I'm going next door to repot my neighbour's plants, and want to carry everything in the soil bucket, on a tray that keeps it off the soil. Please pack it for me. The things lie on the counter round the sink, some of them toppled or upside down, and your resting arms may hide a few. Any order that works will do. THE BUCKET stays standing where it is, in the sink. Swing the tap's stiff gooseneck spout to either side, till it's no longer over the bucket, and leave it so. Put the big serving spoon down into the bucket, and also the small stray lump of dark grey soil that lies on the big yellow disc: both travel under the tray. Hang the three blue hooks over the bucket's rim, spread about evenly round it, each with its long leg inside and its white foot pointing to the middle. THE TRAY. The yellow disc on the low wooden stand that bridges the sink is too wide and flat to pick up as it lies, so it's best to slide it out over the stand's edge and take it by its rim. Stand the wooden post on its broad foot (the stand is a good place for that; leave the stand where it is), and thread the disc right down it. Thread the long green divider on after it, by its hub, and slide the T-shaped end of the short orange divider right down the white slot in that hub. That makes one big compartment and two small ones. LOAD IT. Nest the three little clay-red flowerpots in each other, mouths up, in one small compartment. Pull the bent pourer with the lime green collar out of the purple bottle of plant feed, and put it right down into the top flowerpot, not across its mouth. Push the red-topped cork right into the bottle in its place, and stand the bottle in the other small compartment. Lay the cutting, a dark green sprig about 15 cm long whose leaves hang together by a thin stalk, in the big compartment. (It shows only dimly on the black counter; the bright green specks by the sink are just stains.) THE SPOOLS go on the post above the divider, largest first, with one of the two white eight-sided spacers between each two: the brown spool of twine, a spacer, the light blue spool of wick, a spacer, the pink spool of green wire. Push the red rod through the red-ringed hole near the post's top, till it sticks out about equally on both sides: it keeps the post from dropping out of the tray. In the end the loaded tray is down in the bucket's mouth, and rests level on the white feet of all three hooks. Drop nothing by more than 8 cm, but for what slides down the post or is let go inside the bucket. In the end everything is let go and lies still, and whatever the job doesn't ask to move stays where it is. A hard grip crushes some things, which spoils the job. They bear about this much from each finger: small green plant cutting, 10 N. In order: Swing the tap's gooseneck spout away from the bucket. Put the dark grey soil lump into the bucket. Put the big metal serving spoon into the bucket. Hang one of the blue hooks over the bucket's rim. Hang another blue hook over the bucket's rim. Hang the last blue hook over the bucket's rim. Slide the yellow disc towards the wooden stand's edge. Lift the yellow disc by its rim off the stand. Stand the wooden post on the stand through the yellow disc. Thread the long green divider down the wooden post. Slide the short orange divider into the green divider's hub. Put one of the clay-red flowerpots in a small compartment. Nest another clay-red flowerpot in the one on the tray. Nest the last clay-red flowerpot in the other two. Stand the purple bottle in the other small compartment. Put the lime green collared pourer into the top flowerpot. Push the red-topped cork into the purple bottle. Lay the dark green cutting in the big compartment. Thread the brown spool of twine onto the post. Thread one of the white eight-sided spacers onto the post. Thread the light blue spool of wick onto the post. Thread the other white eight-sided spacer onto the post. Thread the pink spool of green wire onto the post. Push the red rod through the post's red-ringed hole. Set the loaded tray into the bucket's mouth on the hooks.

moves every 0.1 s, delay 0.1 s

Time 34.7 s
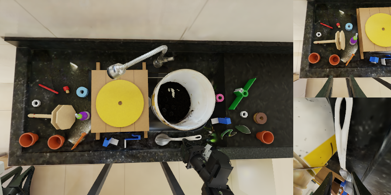C584 R551662213473583548498549413036 L420608208501582557600499500031

R498508507
R498508506
R498506506
R498504507
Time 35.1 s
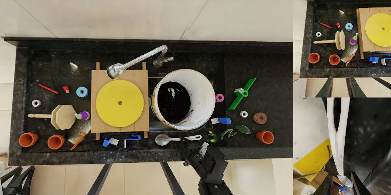C584 R550665214473584547498549413036 L420608208501582557600499500031

R498504507
R498505507
R499503506
R500501505
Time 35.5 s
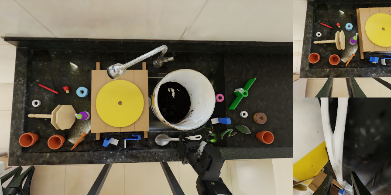C584 R549668215473584547497548413036 L420608208501582557600499500031

R500498504
R500498504
R500497504
R501497504
R501498504
R501498504
R501498504
R501498504
R501498504
R501498504
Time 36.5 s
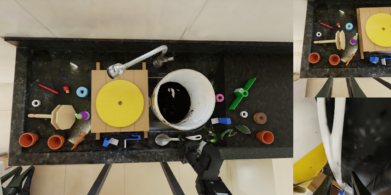C584 R549668215473584547497548413036 L420609208500583556600499500031

R500498503
R500499502
hold
R500500500500500500495
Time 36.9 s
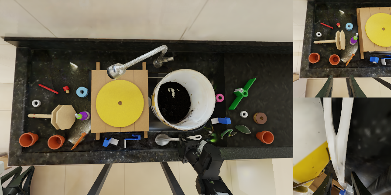C584 R550667216473584548497549413036 L420609208500583556600499500031

R500500500500500500495
R500500500500499500490
R500500500500499500490
R500500500500500500490
